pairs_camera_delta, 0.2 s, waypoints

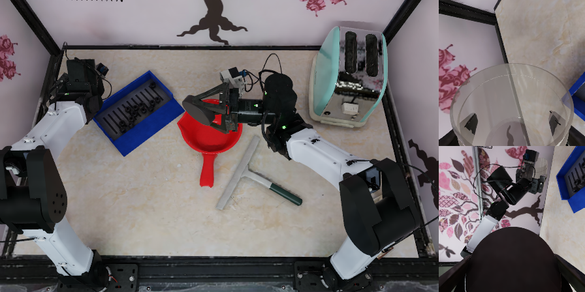R -44 -86 714, -100 -5 8, 5 36 93, 83. L -423 -144 879, -60 -20 77, 60 53 60, 81. Camera 875, 0 -40 -92

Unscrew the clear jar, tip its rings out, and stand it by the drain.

R: position x=+0 y=+0 z=+0 grip=-41 | L: position x=-13 y=-30 z=-26 rotation rx=+22.7 ry=+12.8 rz=-8.5 grip=-41
